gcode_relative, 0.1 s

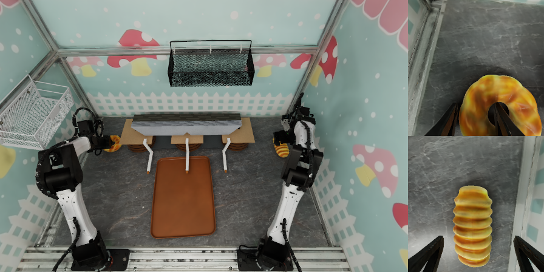R 521 -496 57, 33 -4 -94, 6 -100 6, 91. L 539 449 19, 60 7 -80, 12 -99 0, 46. Camera -119 -75 894, 63 0 -78, 0 -100 0

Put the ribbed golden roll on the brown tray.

T1 G91 G1 X1.3 Y-0.4 Z-3.8 A0.0 B0.0 C0.0 S92.2
T2 G91 G1 X0.4 Y0.0 Z-0.3 A0.1 B0.1 C-0.1 S39.2
